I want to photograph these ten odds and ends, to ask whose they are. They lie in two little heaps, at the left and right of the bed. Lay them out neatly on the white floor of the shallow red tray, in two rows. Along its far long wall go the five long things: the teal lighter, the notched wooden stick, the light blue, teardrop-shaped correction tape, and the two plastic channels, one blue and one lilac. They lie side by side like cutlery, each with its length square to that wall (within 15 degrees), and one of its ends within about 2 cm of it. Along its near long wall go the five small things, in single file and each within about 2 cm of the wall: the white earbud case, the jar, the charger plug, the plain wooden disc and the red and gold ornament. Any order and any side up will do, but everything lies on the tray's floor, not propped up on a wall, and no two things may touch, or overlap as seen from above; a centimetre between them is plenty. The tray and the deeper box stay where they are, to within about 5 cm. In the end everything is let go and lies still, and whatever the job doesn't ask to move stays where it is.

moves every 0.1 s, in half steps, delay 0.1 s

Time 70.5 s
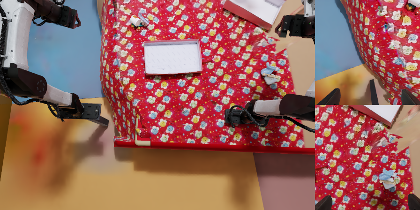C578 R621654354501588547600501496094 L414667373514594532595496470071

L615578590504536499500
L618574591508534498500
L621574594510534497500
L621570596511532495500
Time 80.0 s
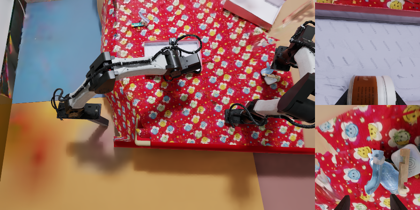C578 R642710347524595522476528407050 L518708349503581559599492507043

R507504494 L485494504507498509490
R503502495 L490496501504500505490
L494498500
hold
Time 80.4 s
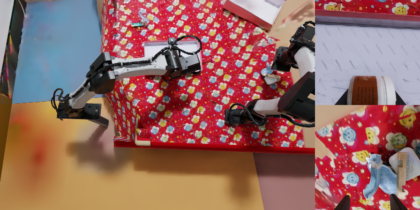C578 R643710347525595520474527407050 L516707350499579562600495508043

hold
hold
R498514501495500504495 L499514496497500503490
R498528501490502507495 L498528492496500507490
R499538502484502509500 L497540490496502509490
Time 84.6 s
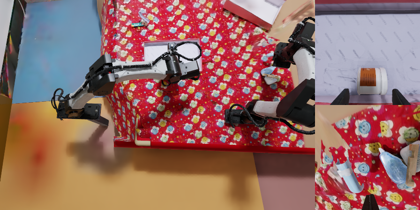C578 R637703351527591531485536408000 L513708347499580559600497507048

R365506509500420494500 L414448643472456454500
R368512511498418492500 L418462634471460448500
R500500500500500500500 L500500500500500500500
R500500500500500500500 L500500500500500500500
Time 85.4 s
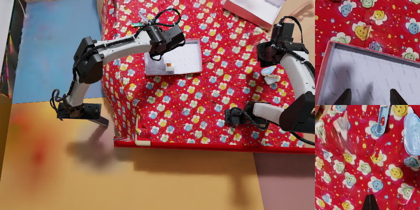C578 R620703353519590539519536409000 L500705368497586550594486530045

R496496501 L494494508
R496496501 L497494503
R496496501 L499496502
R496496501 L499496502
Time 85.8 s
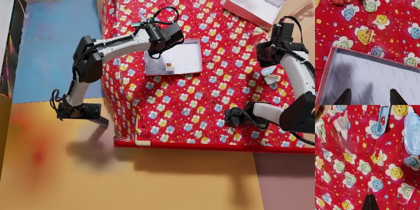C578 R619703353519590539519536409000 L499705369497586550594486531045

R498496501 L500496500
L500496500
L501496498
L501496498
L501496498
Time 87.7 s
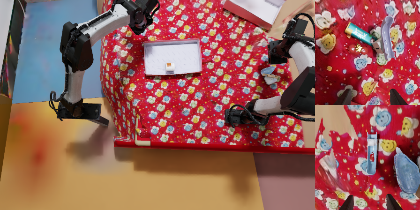C578 R637710356525593527507526404041 L480703394503589545577470556045

R545528525493502506500 L496482580508488469500
R537526521493502506500 L502496574508492477500
R523520514495500505500 L510516557504494486500
R511514509 L509538547502496491500
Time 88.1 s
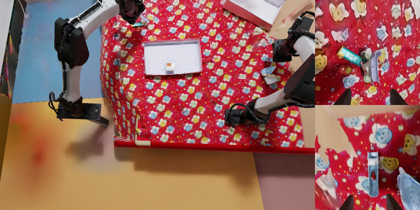C578 R645714359525594522503522403041 L473699407511587547565458563045

R506510507 L511538532
R506508507 L513526523
R506508507 L516512520
R505508505 L518510518
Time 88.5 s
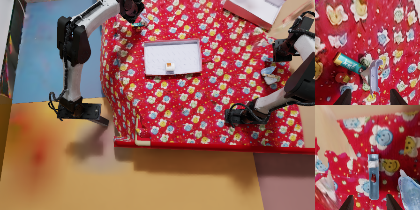C578 R646715360525594522502522402041 L472702410511588547563458565045

R503508503 L516510518
R501506502 L516510518
R499504502 L515510515
L509508510
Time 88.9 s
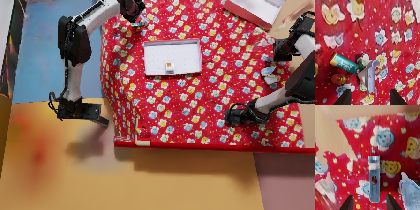C578 R647715360523595521503521402041 L474703412513587548563456564045

L505502505
L503498503
hold
hold
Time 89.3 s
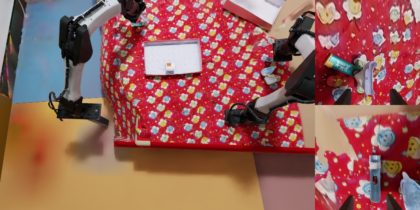C578 R647716360523595521503521402041 L475703413514586548562455564045

hold
L499504498
L499502498
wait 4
R491512496497498503500 L502514499496500501500
R481522493493498504500 L504528501495498504500
R476534490489496505500 L509538502493498504500
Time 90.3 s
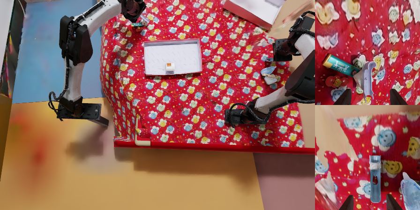C578 R647716360523595521503521402041 L475704413514586548562455564045

R472540489487494506500 L508542500493498504500
R474544491487496506500 L506538500493500504500
R474544491485496506500 L506532500495500504500
R479540491487496506500 L507526502
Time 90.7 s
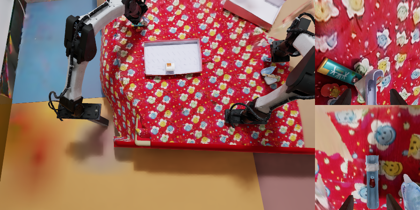C578 R646720360521596517504516401041 L476711415512588546562457566045

R481536493487498506500 L507524502
R484526496491498505500 L507520502
R485520498493498504500 L509516504498500501500
R486510502 L509512504
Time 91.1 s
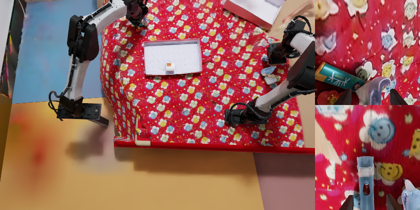C578 R645726359518598511504511401041 L476715415511589544563459567045

R486504502 L509508504
R487500504 L506506498
R486500502 L506504498
R486500502 L505502496
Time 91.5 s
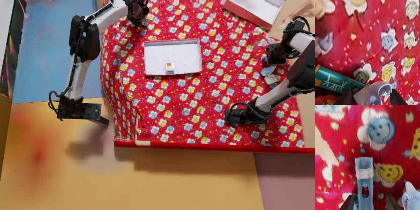C578 R645727359518598510504510401041 L477716416511589544562459567045

R486500502 L505500496
R488500501 L503500497
R494500500 L503500497
L503500497
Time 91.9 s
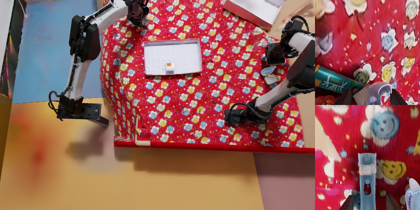C578 R644727359518598511505510401041 L477716416511589544562459567045

L503500497
L503500497
L503500497
L503500497
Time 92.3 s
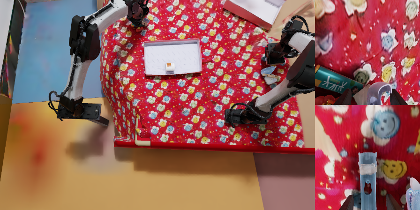C578 R643727360517598511505510401041 L477716416511589544562459567045

hold
hold
hold
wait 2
R499500498498500501460 L500500500501500502460
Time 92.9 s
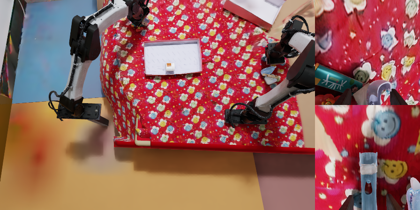C578 R643727360517598511505510401041 L477717416511589544563459567045

R499500498498500501460 L500500500501500502460
R499502496498500501482 L500500500501500502475
R498502494498500501485 L498502499499500502481
R496504495498500501485 L496502499499500502481
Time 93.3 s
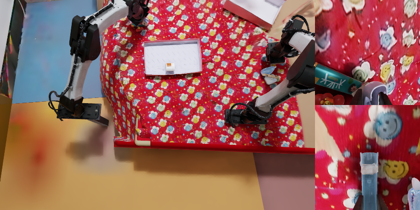C578 R644726360518598512505511401016 L478716416512589544563459566020

R498502494498500501485 L496502499499500502481
R496492495502500499490 L495492497500500500490
R498480494505500496490 L495480497
R498458494513500494490 L496458499505500496490
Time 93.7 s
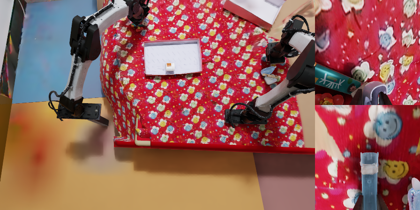C578 R644726360518598512505511401016 L478716416512589544563459566019

R497438497519500493490 L496436499509500495490
R484412496528494488490 L501400496519504493490
R469402494532488487490 L505364488526508490490
R421414493530468487490 L528352446534524496490
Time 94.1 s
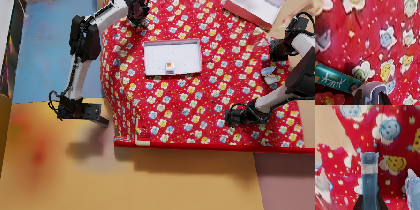C578 R643717361521595521506521402016 L478715415512589544563459566019

R384430496525450487490 L554352414545540504490
R356456498517434487490 L575392383549554513490
R351474497511426487490 L585430376553562518490
R357482495506424486490 L574462389552558521490
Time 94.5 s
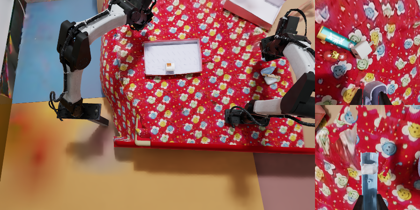C578 R624706362518590539532532411016 L486702398519584551576454546019

R362484496506424486490 L563470409551552519490
R364482497508422485490 L552470433547542512490
R364480497510422485490 L547466445543536506490
R361476500512422484490 L539466462534526503490
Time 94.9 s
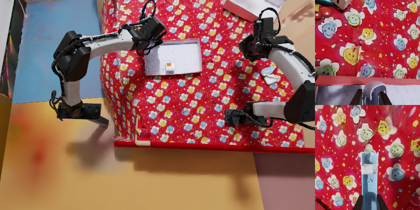C578 R602705362506589544563531429016 L496708379524580555590461518019

R354470506512422484490 L531470470527520501490
R353464517515426485490 L522470483520512498490
R354466521515432487490 L511480488516508499490
R368472519516442489490 L502478499514504498490
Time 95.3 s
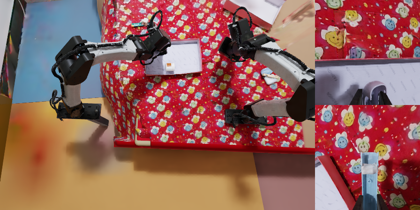C578 R574702360490589545590527466016 L503710370528577557593464501019

R376476519514448490490 L497478505512502497490
R391484521512458492490 L494476508512500497490
R402492522512464492490 L495476510512500497490
R421502516509472493490 L494476508512500497490
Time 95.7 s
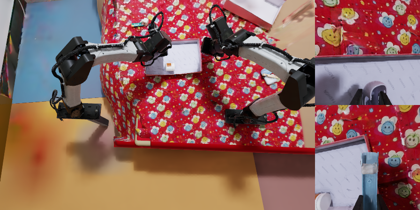C578 R554702361482589542597524492016 L504711369529577557594465500019

R432506517509478493490 L494476508512500497490
R449504519509484495490 L494474508510500497490
R460500520510488497490 L500470508507500496490
R476492519510492499490 L504468507507500494490
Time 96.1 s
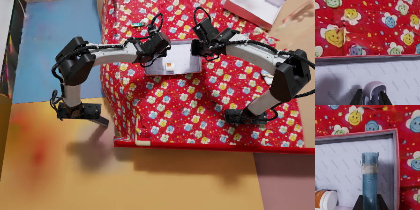C578 R544706361481591538598520502016 L503711369528576559594466499019

R483486521511496501490 L501476504505500495490
R489482520511496501490 L501488502
R488484518511496501490
R490486517511496501490 L498508499
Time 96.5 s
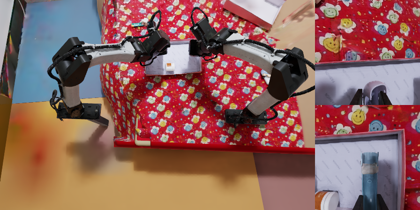C578 R542706361481591537598520503016 L504707370531572562593463497019

R492488515511496501490 L498510499
R492488515511498501490 L498508499
R492488515509498502490 L498508499
R492488515509500502490 L498508499
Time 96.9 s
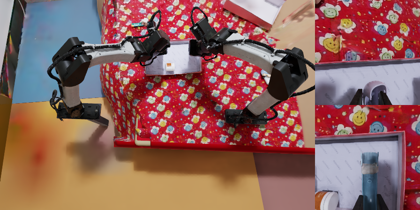C578 R542706362481590538598519505016 L504707370531572562593463497019

R493490512507500502490 L498508499
R496496507 L498508499
L498508499
L499508498
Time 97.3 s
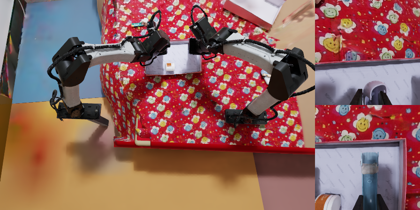C578 R541704363480589541598519506016 L504707370531572562593463497019

L499506498
L499506498
L499506498
L499506498
L499506498
L499506498
L499504498
L499504498
L499504498
L499504498
L500504500
hold
L499508498493498510490
L501510498485496519490
L502510499480496526490
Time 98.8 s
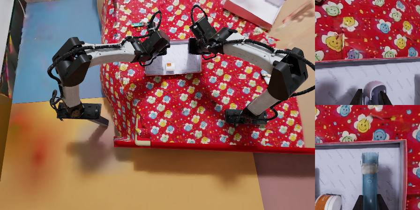C578 R541704364480589542598519506016 L503708370528575560594466498019

L502510499479494527490
L492516494476494532490
L487522491474492534490
L482524488475492536490
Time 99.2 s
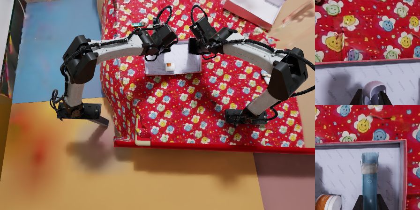C578 R541704364480589542598519506016 L505707371518582554597477501019

L480526487473492537490
L477534486478492531490
L478542488482494526490
L476550488485494521490
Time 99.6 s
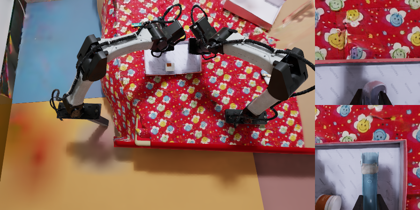C578 R541704364480589542598519506016 L506710372506588547599491505019

L482548495490494515490
L491540498493496510490
L496532501493496506490
L499528502495496505490
